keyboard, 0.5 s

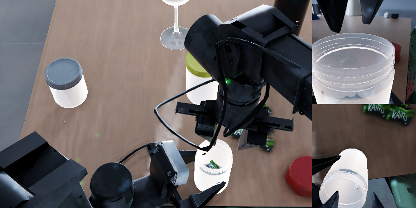R 87 585 343, -1 100 3, 97 2 -22, 35. L 60 662 333, 92 3 39, 39 2 -92, 63. Camera 705, -4 81 59, 100 5 0

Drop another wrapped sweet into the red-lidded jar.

R> d75 f8 w55 i9 q42 L> x40
